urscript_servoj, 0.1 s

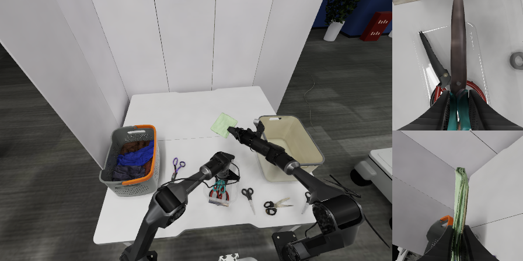R joints 13 90 -64 -66 -27 117, 453 -116 346, 79 60 -15, 23 -50 -84, 6. L joints -52 125 -108 3 63 -23, 329 -74 133, 21 -16 -97, -50 -87 3, 18. Camera -94 70 936, 69 -3 -73, -7 -100 -3
servoj([0.2326, 1.5787, -1.1218, -1.1568, -0.4747, 2.0455]) # right
rq_move(238) # right
servoj([-0.9041, 2.1816, -1.8859, 0.0497, 1.0951, -0.4020]) # left
rq_move(209) # left

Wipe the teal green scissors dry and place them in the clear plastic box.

rq_move(255) # right
servoj([-0.9030, 2.2318, -1.8677, 0.0589, 1.0746, -0.4052]) # left
rq_move(255) # left
